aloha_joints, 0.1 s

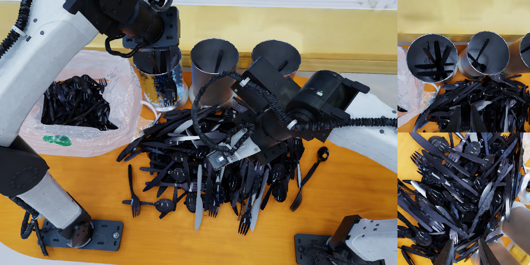R joints 53 79 75 -65 -4 -75, 173 -62 178, 16 32 -93, 76 56 33, 26. L joints -36 97 116 -75 -12 -32, 342 106 306, 57 -16 -81, -5 -99 16, 11. Camera -97 -1 711, 48 5 -87, 7 -100 -2
[-0.626, 1.689, 2.024, -1.309, -0.208, -0.561, 0.11, 0.924, 1.371, 1.303, -1.141, -0.067, -1.301, 0.28]

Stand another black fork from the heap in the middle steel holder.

[-0.633, 1.768, 2.143, -1.203, -0.240, -0.396, 0.00, 0.989, 1.336, 1.202, -1.228, 0.002, -1.371, 0.27]
